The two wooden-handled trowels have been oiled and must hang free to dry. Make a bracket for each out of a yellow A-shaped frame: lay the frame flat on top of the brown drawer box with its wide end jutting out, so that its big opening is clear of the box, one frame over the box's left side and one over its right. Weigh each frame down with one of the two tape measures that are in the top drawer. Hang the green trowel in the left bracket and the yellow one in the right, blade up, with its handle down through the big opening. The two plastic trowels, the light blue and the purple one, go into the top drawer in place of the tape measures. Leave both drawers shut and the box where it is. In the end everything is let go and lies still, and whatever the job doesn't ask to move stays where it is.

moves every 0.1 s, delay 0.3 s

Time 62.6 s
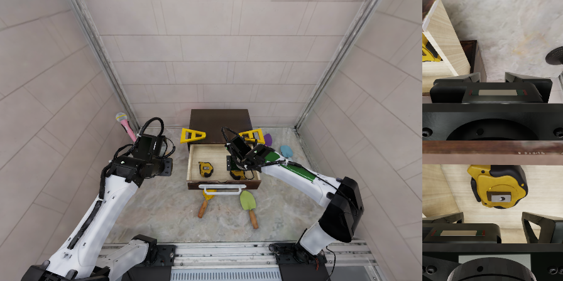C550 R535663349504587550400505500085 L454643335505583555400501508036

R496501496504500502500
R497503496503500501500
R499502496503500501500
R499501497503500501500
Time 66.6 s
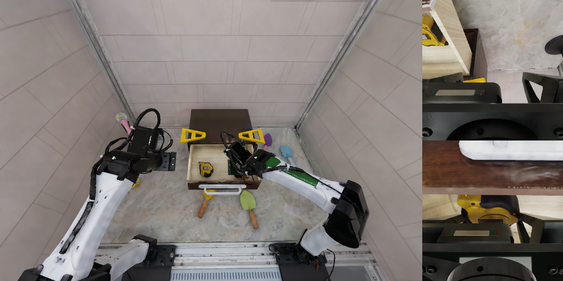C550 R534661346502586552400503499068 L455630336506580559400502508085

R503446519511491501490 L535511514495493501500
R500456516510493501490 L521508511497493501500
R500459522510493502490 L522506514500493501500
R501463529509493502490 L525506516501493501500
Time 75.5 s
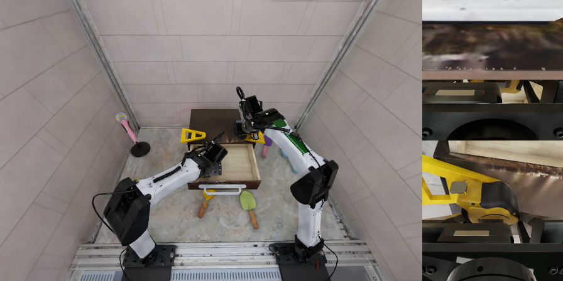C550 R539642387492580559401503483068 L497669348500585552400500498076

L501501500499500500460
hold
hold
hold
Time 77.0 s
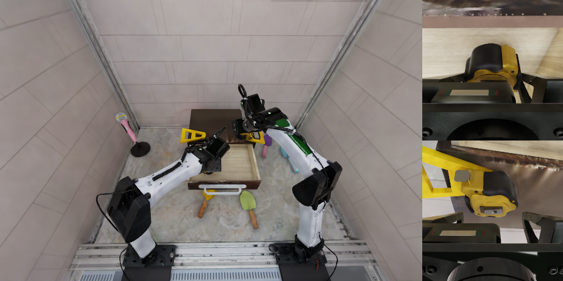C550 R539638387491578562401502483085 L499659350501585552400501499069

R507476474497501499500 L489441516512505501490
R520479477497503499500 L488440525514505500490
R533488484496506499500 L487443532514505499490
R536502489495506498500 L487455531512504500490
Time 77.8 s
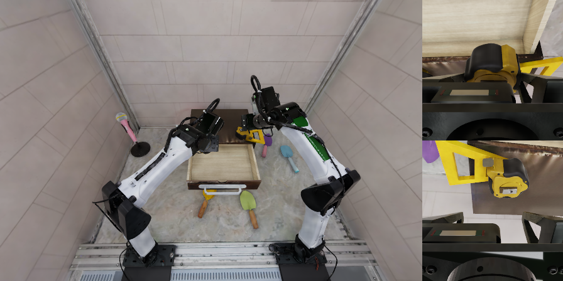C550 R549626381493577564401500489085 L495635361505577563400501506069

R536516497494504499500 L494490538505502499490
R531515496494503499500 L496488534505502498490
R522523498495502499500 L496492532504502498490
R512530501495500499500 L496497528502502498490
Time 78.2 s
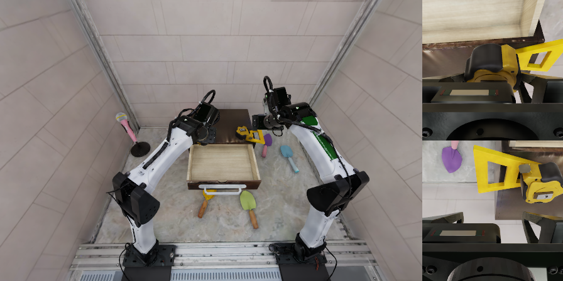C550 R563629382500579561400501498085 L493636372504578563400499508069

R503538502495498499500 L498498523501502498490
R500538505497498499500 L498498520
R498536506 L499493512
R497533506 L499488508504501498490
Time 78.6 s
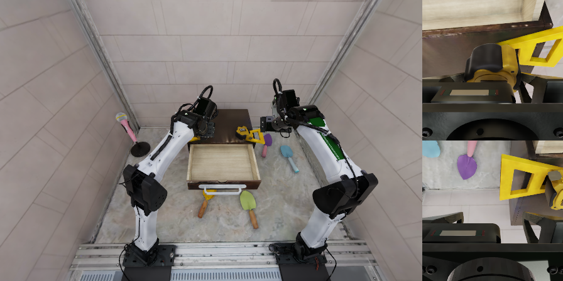C550 R571635381503582558400502503085 L492639383505579561400500508069

R497527506 L499483506505500498490
R497523505 L499482507506500498490
R503517503 L498484507505500498490
R509514501 L498486507505500498490
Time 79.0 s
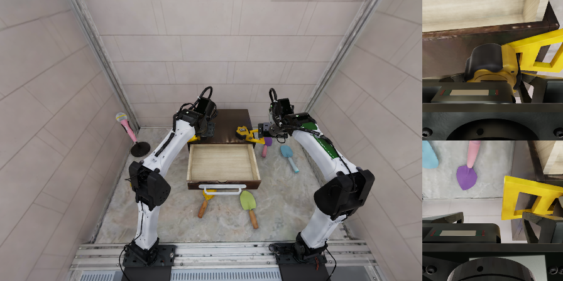C550 R572644382504583556400503503085 L492642384505581559400499509069

R515510500 L498486506505500498490
R517508499 L499490505504500499490
R516508498 L500491504504500499490
R516510497498498500500 L501492502503500499490
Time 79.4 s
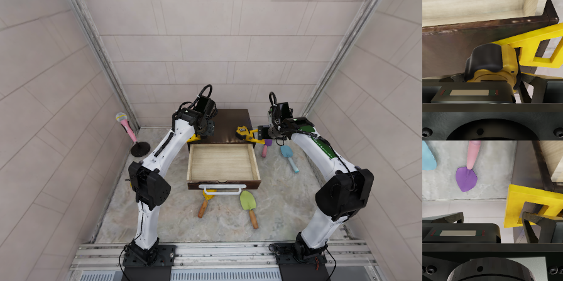C550 R574648384503582558400502503085 L491640385506580560400500509069

R510511497497498500500 L500493502
R505511497497498499500 L500494500
R497506494497498499500 L500494500
R493501491497498499500 L499495499
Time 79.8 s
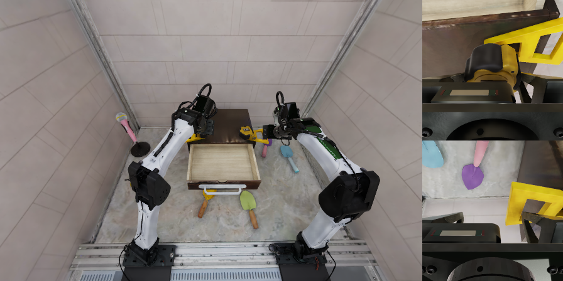C550 R579647384503581559400501503085 L492639386506579561400500510069

R493491486497498499500 L499496499
R495481481496499499500 L499498499
R504476478495498499500 L499498499
R512476476494497498500 L499498499
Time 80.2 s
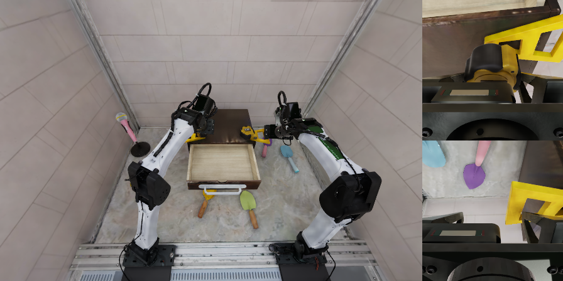C550 R580647384502581559400501503085 L492638386507578562400501510069

R526495479491496498500 L499498499
R536512484488495497500 L499498499
R541525488486495497500 L499498499
R526524491487494498500 L499498499
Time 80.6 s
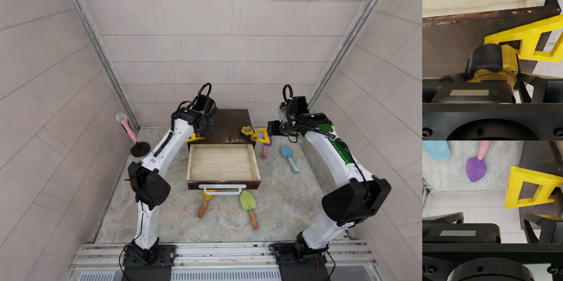C550 R582636380502580560400502502085 L492638386507578562400501510069

R520529495488492499500 L499498499
R521536497487491500500 L499498499
R527544498486491500500 L499498499
R523541497487493501500 L499498499
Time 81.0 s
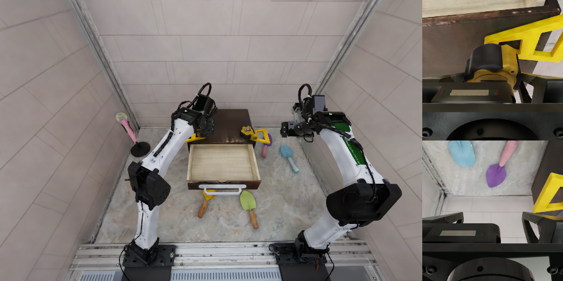C550 R596636377506583556400505503085 L492638386507578562400501510069

R519545497487493501500 L499498499
R515550496487492502500 L500498499
R519558496486492502500
R515553497487493503500
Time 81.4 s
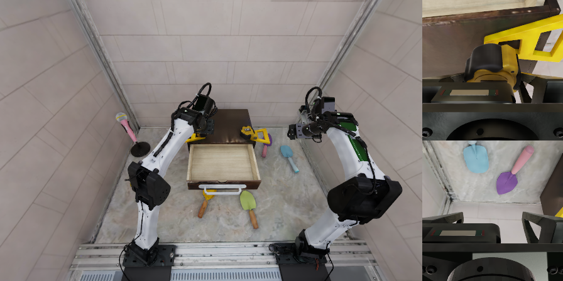C550 R606640377505585552400507499085 L492638386506578562400501509069

R514555498489494503500
R510555499491493503500
R511561499491493504500
R509553500492494504500
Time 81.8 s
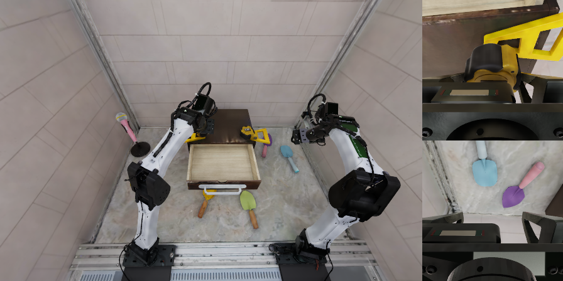C550 R614650376504589546400507495085 L492637386506578563400501509069

R508555500492494504500
R507556499493494504500
R508561498492494504500
R506555497492495504500
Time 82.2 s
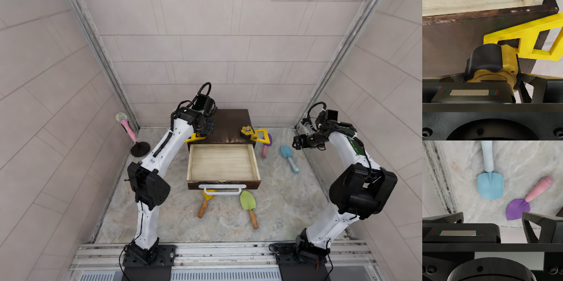C550 R619660376502591542400506492085 L491637386506578563400500509069

R502552497493496504500
R498547497494496504500
R496546496494496504500
R497546496494497504500
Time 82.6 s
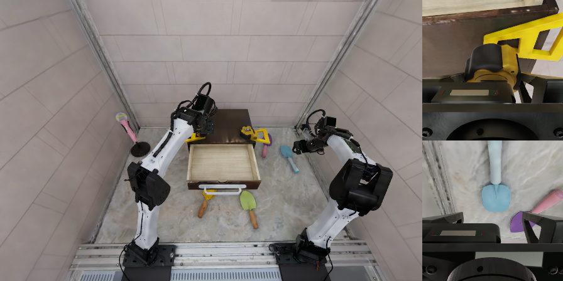C550 R623671376501592540401505490085 L491637386506578563400500509069

R496544494493497505500
R495538493494498505500
R494535493494498505500
R493535492494498504500
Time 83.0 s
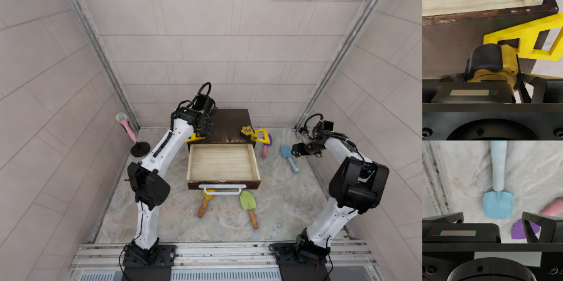C550 R624677377500592540401506488085 L491637386506578563400500509069

R493535492493498504500
R493537491493498505500
R492537491492498505500
R492536490492498505500
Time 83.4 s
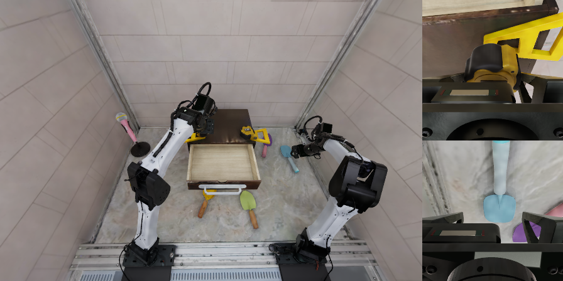C550 R625680377500591541401506488085 L491637386506578563400500509069

R492532490492498505500
R492530489493498505500
R492529489493498505500
R492529488492498505500
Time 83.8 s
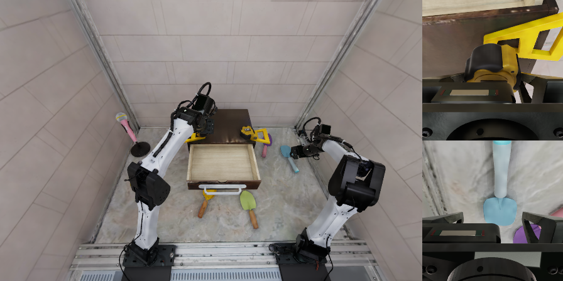C550 R625683378500591541401506488085 L491637386506578563400500509069

R492527489492498505500
R492524490493498504500
R494516491495498503500
R496507494497499502500
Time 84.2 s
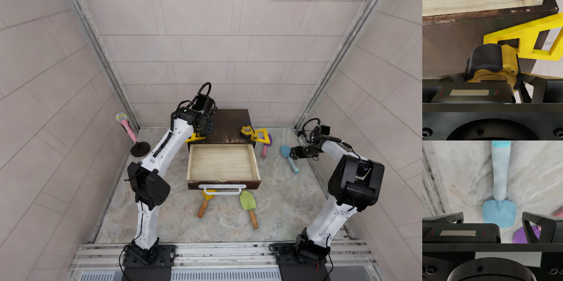C550 R625685377499592540401505487085 L491637386506578563400500509069

R498500498
hold
hold
hold
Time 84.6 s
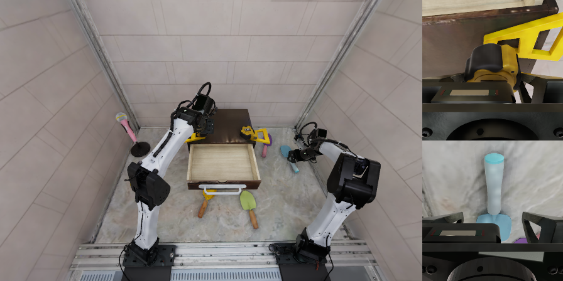C550 R623690375496593535401501486085 L491637386506578563400500509069

hold
R501498502
R501498502
R501498502
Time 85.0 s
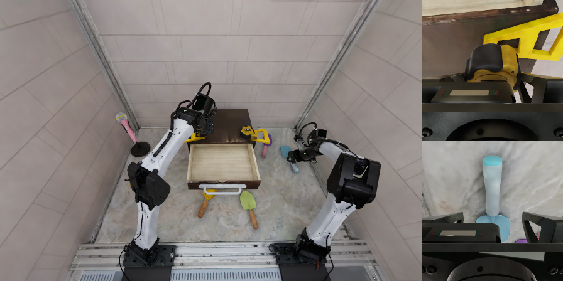C550 R623690374495594535401500486085 L491637386506578563400500509069

R501498502
R501498502
R501498502
R501499501
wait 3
R501509501500500499464 L500505500
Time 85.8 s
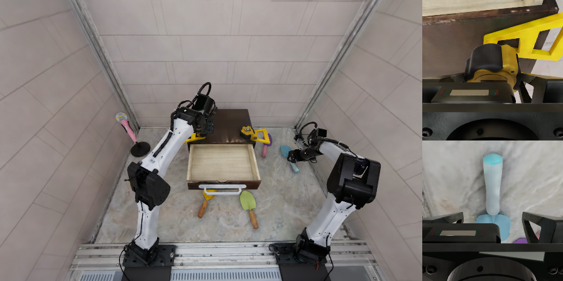C550 R623690375495594535401500486085 L491637386506578563400500509069

R501516502500500499464 L499509500498500500490
R501516502500500499480 L499510500
R500519500 L500510499
R499519498 L500512499497500500490
R499519498 L500513499497500500490
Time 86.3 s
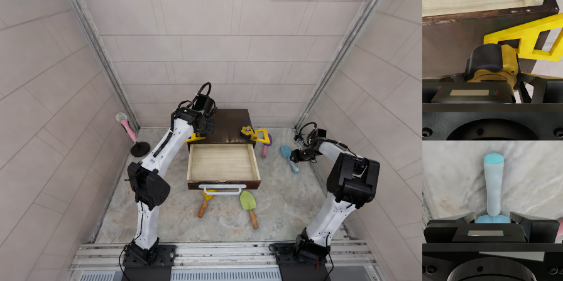C550 R623691375495594535401501486050 L492637386506578563400500509069

R499518498 L500512499
R499513498 L500512499497500500490
R499512498 L500510500
R499513498 L500508500
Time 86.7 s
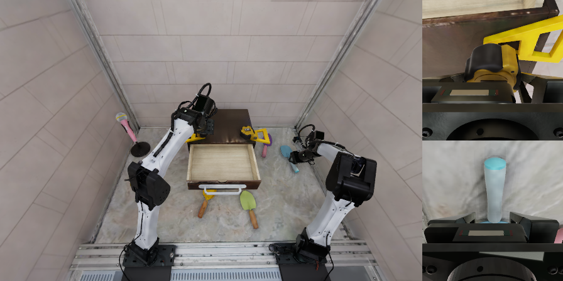C550 R623696376495594535401501486050 L491639386506578562400500509069

R499516497 L500508500
R498517496 L500508500
R498513496 L500508500
R499509497 L500508500
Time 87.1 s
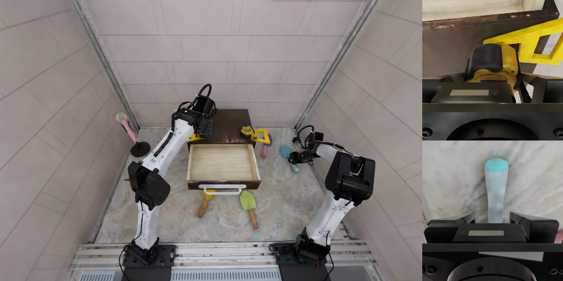C550 R623697376496593536401501486050 L491639386506579562400500509069

R499507497 L500507500
R498507496 L500505500
R498507496 L500504501
R498507496 L500504501
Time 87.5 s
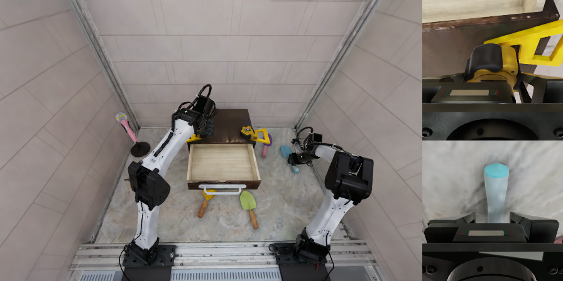C550 R623699376496593536401501486050 L491640385506579561400500510069

R498505497 L500503501
R499503499
R500502499
hold
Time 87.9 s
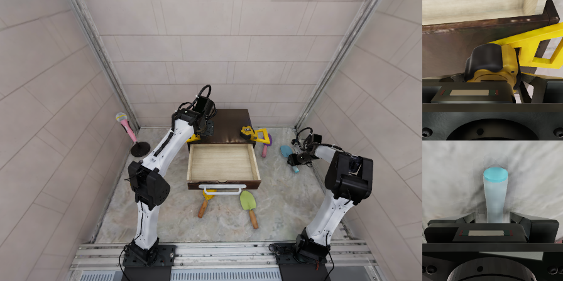C550 R623701375496593535401501486050 L491641385506580560400501509069

hold
hold
hold
hold
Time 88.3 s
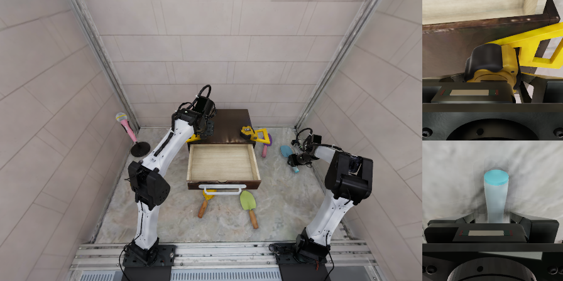C550 R624701375496594535401501486050 L491641385506580560400501509069

hold
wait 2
R500500500500500501460
R500500500500500501460
R499500500500500501468
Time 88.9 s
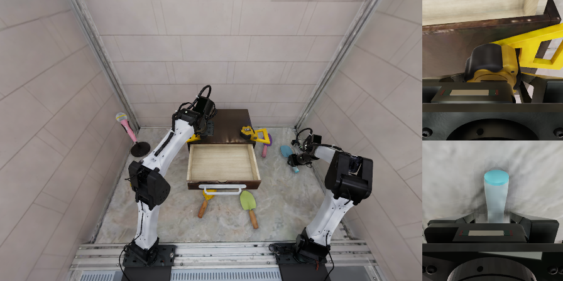C550 R624701375496594535401502486050 L491641386506580560400501509069

R498500500500500501477
R499500500500500501477
R499500500500500501477
hold
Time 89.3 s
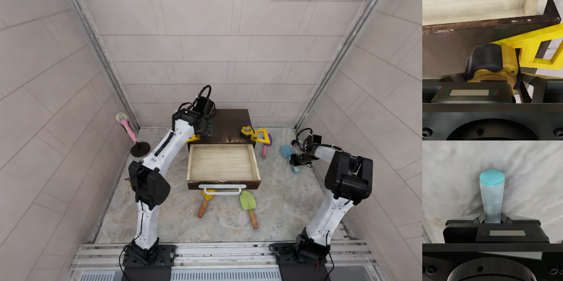C550 R624701375496594535401501486023 L491641386506580560400501509069

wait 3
R499488499 L500499500500500500518
R499477497 L500499500500500500518
R500462496500499500490 L500499500500500500516
R501448496
R503441499503498498490 L499501498
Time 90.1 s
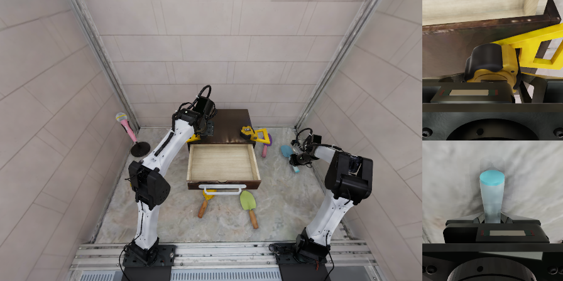C550 R623701375495594534401500486023 L492641386506579561400501509085

R504432501505498497490 L499494493
R504432499505497497490 L498488488
R504438496504497498490 L498484485
R500433492504495498490 L495473478
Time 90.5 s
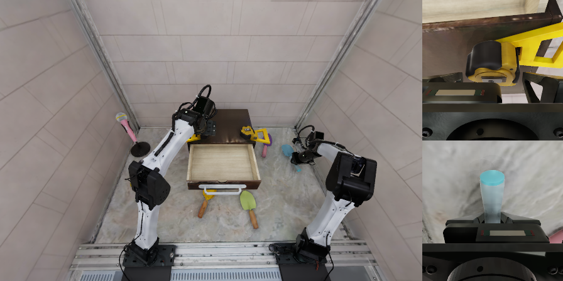C550 R622694373494595531401498485023 L492641386506579561400501509085

R496427490504494498490 L490463473
R487427490506490497490 L477464477501499500500
R480431490508486497490 L467468483501498499500
R475440489508485497490 L461476489501497499500
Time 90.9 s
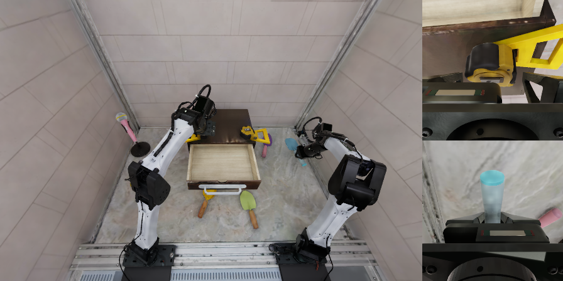C550 R623679373493594533401499483023 L491640384505581559400500509085

R468448490508482497490 L455488493499497500500
R462451493510479496490 L456497495497499501500
R465454494510480496490 L464497495497501501500
R465452494512480496490 L466496496499501500500
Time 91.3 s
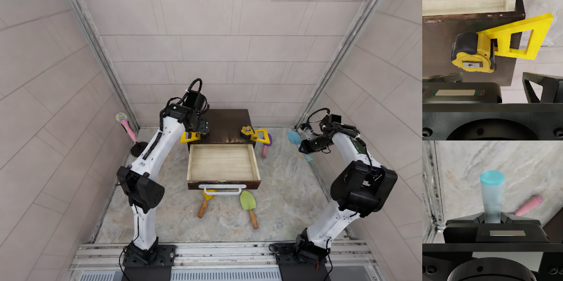C550 R619664371491593536404501474023 L481632382504580560400501504085

R465450494513480496490 L467497495499501500500
R468453495513482496490 L471496495
R465452495514481496490 L482498498
R464451494514480496490 L493503498503503499500
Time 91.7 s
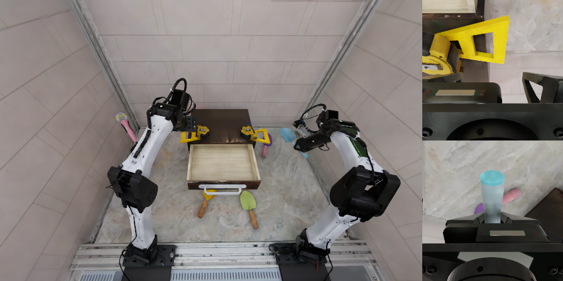C550 R608656370485591539410504457023 L467635383500582557400500499085

R465454494513481496490 L501504497503504499500
R462455493513481497490 L503504499503504499500
R460458491512481497490 L503501501505503499500
R457460489512481498490 L502502501505503499500
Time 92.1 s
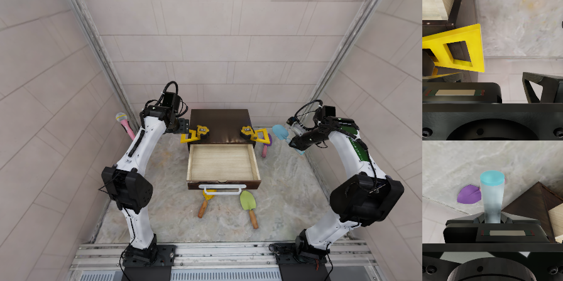C550 R596647369479588543420510440023 L460641383499584554400500498085

R454462488512482498490 L501502500504502499500
R454464487511482498490 L501499501505502499500
R454466487510483499490 L501499500505502499500
R467470490509487499490 L501496499504502499500
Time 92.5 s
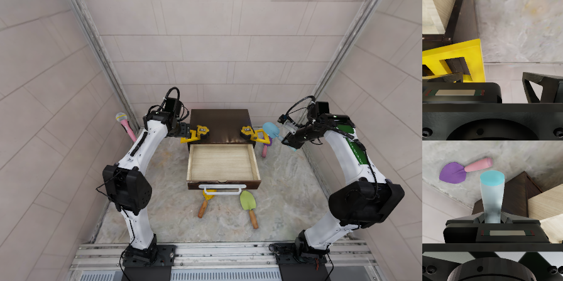C550 R585642368473586543431514429023 L460646384499584554400500499085

R467474490508488500490 L500494498504502499500
R464476489508488500490 L499497497503502500500
R456476488508487500490 L498500496502502500500
R465476490508489500490 L498501494
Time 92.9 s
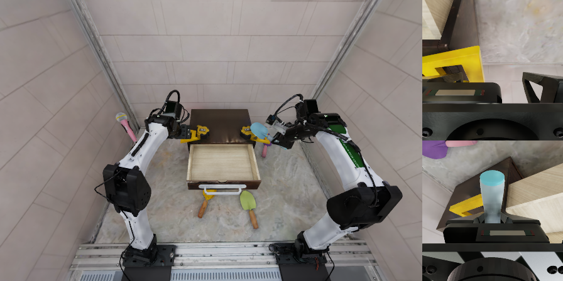C550 R571638365466585541444517419023 L460649385500583556400501499085

R467476491508490500490 L494500494
R467478492507490500490 L489500493
R460480491507489500490 L486500492
R467484493506491500490 L489499492
